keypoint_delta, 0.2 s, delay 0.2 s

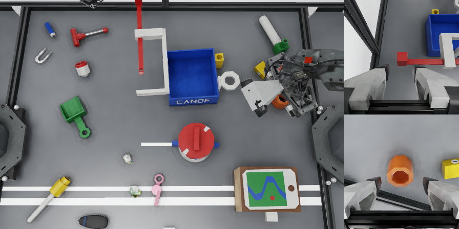R 281 768 282, 16 99 7, -42 0 91, 64. L -118 615 494, 71 70 5, 7 1 -100, 35. Camera 821, -1 96 29, 100 1 0

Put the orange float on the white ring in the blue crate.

R502516499502498500502499500 L500500500500500505501500496
